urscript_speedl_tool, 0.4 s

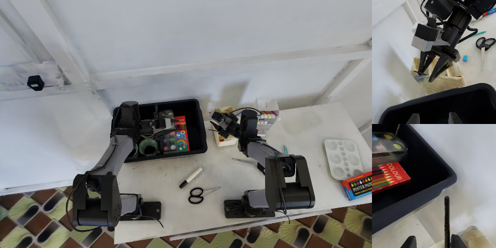R 116 774 456, -64 39 66, 53 -41 75, 34. L -49 685 375, 96 21 19, 10 39 -92, 29. Camera 900, -1 87 49, 100 2 0

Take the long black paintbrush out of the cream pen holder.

speedl(in_tool([0.000, -0.001, 0.006, 0.00, 0.01, -0.02]), a=5) # right
rq_move(161) # right
speedl(in_tool([-0.002, 0.002, 0.000, 0.00, 0.00, 0.00]), a=5) # left
rq_move(174) # left
